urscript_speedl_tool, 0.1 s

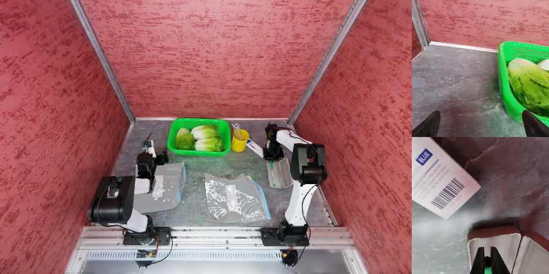R 385 840 502, 18 98 -2, 98 -18 -8, 9. L -264 758 515, -2 30 95, 99 -12 6, 93. Camera 882, 0 78 63, 100 -1 0

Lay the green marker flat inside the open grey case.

speedl(in_tool([0.000, 0.000, 0.000, 0.00, 0.02, 0.00]), a=5) # right
rq_move(255) # right
speedl(in_tool([0.000, 0.000, 0.000, 0.00, 0.00, 0.00]), a=5) # left
rq_move(0) # left
